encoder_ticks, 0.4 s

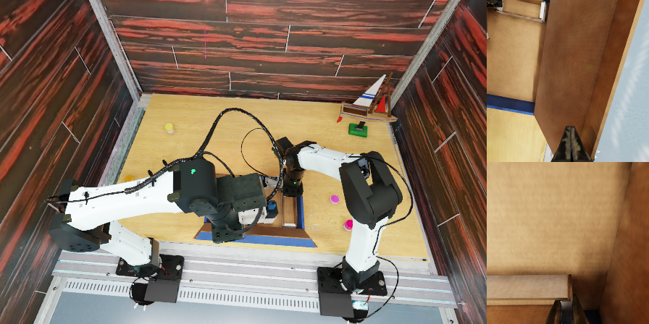R joints 32 110 70 -51 0 -58, 281 -124 24, -2 -1 -100, 100 1 -2, 8. L joints -78 81 91 -86 0 0, 56 45 257, 5 -23 -97, -98 -20 0, 0. Camera -159 16 883, 55 3 -84, 7 -100 1
2414,3299,2848,1469,2044,1388,8,1155,2968,3084,1064,2044,2048,0

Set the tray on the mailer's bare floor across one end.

2415,3306,2846,1479,2044,1395,0,1139,2964,3071,1050,2048,2070,13
